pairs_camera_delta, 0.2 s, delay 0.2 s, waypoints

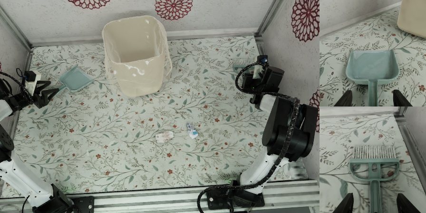R 394 -133 979, 4 -51 86, 100 3 -3, 53. L -451 -80 942, 61 -46 65, 76 59 -29, 52. Camera 888, -1 -43 -90

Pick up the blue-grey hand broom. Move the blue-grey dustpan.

R: position x=+0 y=-5 z=+13 rotation rx=+1.5 ry=-0.2 rz=-0.1 grip=-1 | L: position x=+0 y=+9 z=+18 rotation rx=-0.2 ry=-0.6 rz=+0.1 grip=+1
